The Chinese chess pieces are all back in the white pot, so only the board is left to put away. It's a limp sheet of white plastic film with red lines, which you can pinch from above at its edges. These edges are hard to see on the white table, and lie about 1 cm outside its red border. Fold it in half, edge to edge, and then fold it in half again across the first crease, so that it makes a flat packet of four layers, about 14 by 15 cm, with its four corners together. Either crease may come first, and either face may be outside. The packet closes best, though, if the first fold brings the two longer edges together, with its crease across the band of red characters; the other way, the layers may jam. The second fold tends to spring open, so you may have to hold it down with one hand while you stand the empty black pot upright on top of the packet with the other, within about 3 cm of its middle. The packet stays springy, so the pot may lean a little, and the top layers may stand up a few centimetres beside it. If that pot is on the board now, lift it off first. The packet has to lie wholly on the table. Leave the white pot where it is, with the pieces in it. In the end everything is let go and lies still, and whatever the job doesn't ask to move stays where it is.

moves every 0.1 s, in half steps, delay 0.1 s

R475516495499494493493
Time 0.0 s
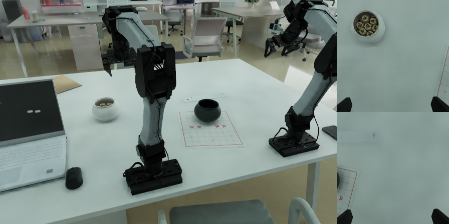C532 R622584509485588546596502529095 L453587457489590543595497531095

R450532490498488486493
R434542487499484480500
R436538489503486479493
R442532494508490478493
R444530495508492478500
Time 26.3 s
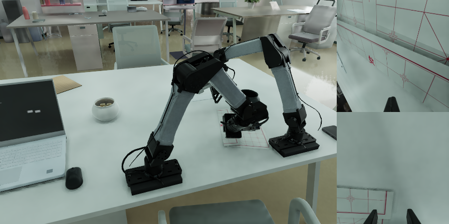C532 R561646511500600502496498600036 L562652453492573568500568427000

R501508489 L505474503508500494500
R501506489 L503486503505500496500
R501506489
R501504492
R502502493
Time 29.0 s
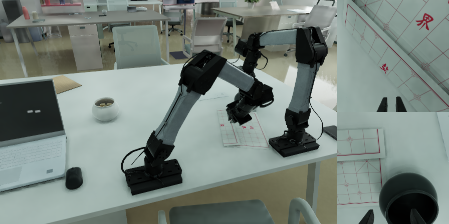C532 R593627512486599508514494599045 L569645461486585551550550430014

R541464536528508524500 L497524497479474494500
R513468528521502516500 L499522498478468492500
R494472524517498511500 L503522503473462489500
R491476518515498508500 L508522509472454485507
R493478516514498507500 L503522510467450483507
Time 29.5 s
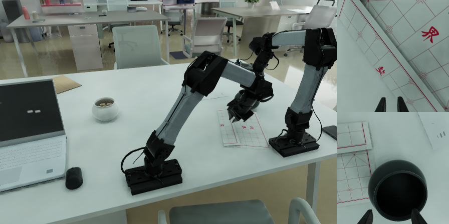C532 R601625515478596516521488597047 L571646464485590540567539437017

R494478515514500507500 L502524506466450484507
R496478514512500505500 L504524502466450484500
R498480513509500505500 L504524499465450483505
R498484510508500504500 L503524497463450484500
R498490507 L498524491471462490500
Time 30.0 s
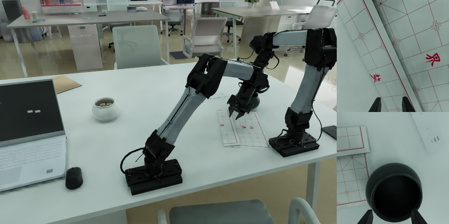C532 R600623516476595520520485597047 L574646469490596524587521455027

R500494506 L499524493472464492500
R500496503 L499524490472466492500
L505522493474468491500
L502522499473466489506
L502522499471464490506
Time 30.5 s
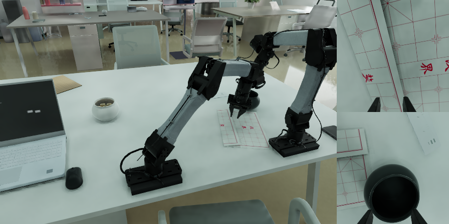C532 R600622517475594522520483597047 L576646471495599513596509472029

L504522499471466490500
L499524493476474494500
L494524484479484500500
L493522482484490503500
L493522482485494504500
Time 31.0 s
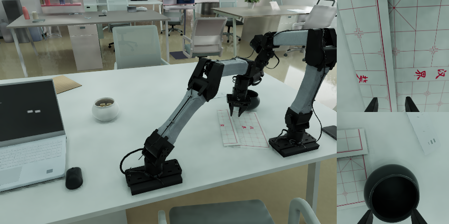C532 R600622517475594522520483597047 L577646473500600505599500486034

L494522487487494503500
L495522488487496503500
L495520491490496503500
L496512495494498502500
L496504498
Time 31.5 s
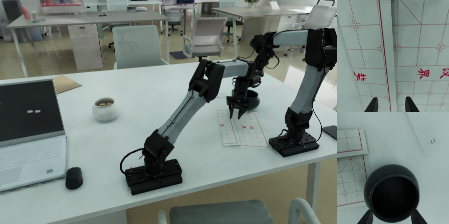C532 R600622517475594522520483597047 L577648471499600500599501488034

hold
L498496501
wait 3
L503514503500498500500
L504528505
L506538508500496500500
L505540506
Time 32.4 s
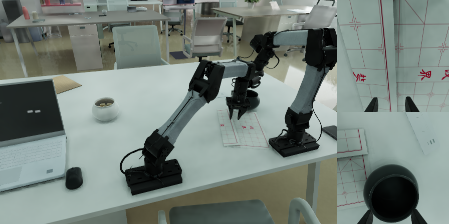C532 R600622517475594522520483596047 L577649471499600500599501489034

L504542505
L501542502
L501540502
L501538502
L503532503
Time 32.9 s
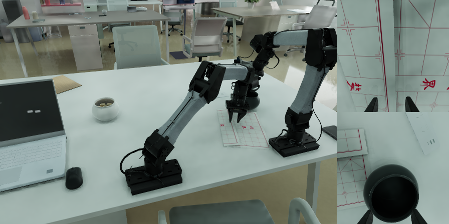C532 R600622517475594522520483596047 L577654472499600500599501490034

L501534502
L501534502
L500532500
L497528500498500501467
L498524501498500501467
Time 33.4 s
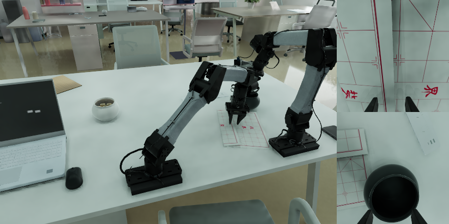C532 R600622517475594522520483596047 L577656472499600500599501490024

L499520498498500501486
L500518500498500501493
L500518500498500501493
L499516498498500501493
L499512498
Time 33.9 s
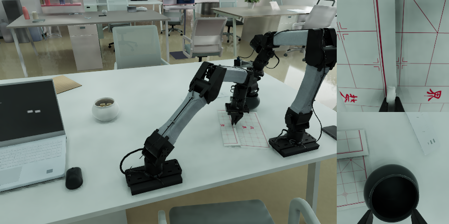C532 R600622517475594522520483596047 L577658472499600500600501490008

L499506498
hold
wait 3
L493472501
L487442500
L473414502505500496493
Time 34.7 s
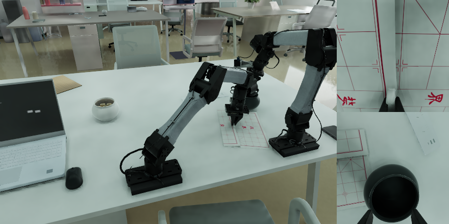C532 R600622517475594522520483596047 L577658472498600499600502490008

L461390504509500489493
L446376504512502487493
L441360511519502482493
L455378517519504482493
L465410514514506486493
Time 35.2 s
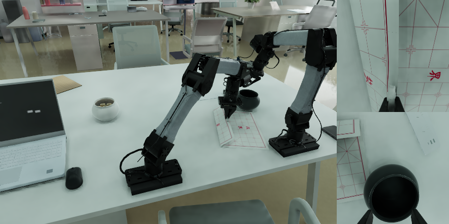C532 R600622517475594522520483596047 L566646472500600500600500493008

L478440511511506491493
L484456503508506494493
L487454503509506492493
L490444506511506491493
L491438508512504490493
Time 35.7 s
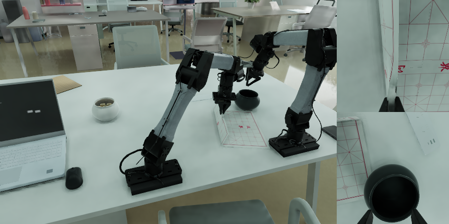C532 R600622517475594522520483596047 L561643473500600501600500493008

L491438508511504491493
L490442506511504491493
L493448504509504492493
L496450501509504492493
L500452503509504492493
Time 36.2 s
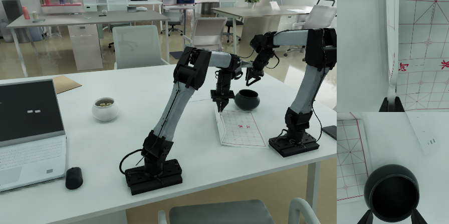C532 R600622517475594522520483596047 L559640474501600502600499492008

L501452502509504492493
L501452502509504492493
L501452502509504492493
L501456502508502494493
L500470500506502495493
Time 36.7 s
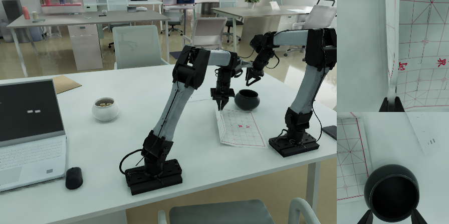C532 R600622517475594522520483596047 L559637474503600504600497491008

L500488500
hold
L501506502
L501506502
L501506502
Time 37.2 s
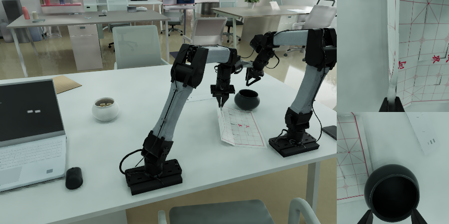C532 R600622517475594522520483596047 L559634474505600506599495490008

L501506502
L500504500
L500504500
L500504500
L500504500
L500504500
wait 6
R480510486491512508500 L476492502493500498493
R461518473482522513500 L454480505486502493493
R444526458474532519492 L428476508485502492493
R433534449470536523492 L413470505488504492493
R434540446467540526492 L411470499494506492493
R433536449468542527500 L417466497499508493493
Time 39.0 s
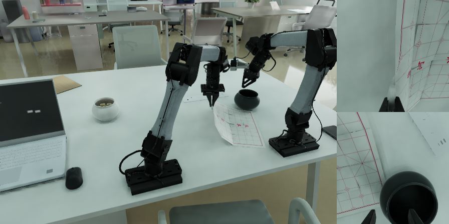C532 R593625512472595516535494594039 L547634477506600498600494493008

R449526464477532522500 L445468497502508493493
R446522467477532522495 L445474500503508495493
R442520465478534524495 L439480499503508495493
R450518469480528520500 L448482497503508495493
R446520464478528521495 L440478503503506495493
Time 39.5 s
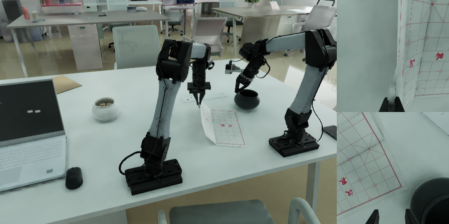C532 R584630505465593509553512584032 L532633477507600496599493493008

R443518467478532524495 L440476506505508493493
R451518470483526520500 L453478503505506493493
R446518464480528522500 L444480502505506493493
R439516465479534525500 L442478502505508493493
R430520457476538528492 L439480502505508493493
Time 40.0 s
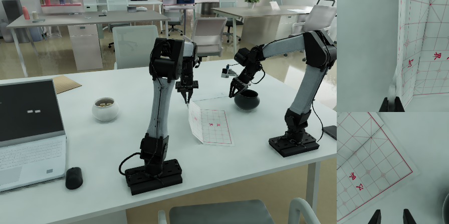C532 R576634499458591504565527571028 L519632479507600496599492493008

R426522455472540529492 L439480505505506496493
R426520458472542529491 L466482500505508496493
R424518462472544532495 L491482495505508496493
R424516462472544532493 L504482492505508496493
R422514464473546533500 L505482493505506496493
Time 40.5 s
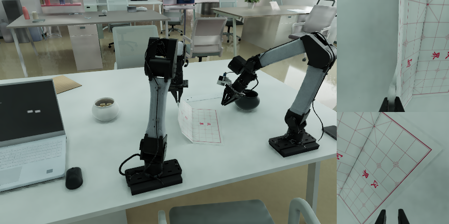C532 R565641489448586500575545547015 L509632480508600497599492492008

R420510468473546533495 L506480495505504496493
R420510468476546533500 L506482495505504496493
R424508472477544532500 L506484495
R432508479479540528500 L506490495
R443508488482534525500 L505496496
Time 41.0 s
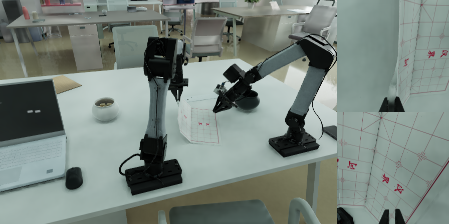C532 R552645480437577500576562518009 L509629480509600499599491490008

R459508498489526517500 L503502497
R469512497490522513491
R473512496493518511491
R475516492495516509500
R479518491494514508500
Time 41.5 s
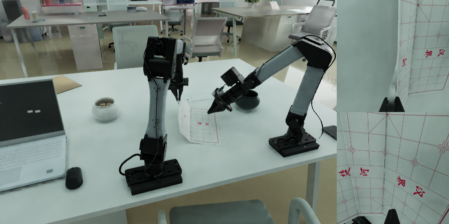C532 R545645478430571503571570502000 L510629479510600499599490490008

R481518493495512507500
R482516494496512508500
R484516493496512508500
R488516495498510507500
R492514496500506506500
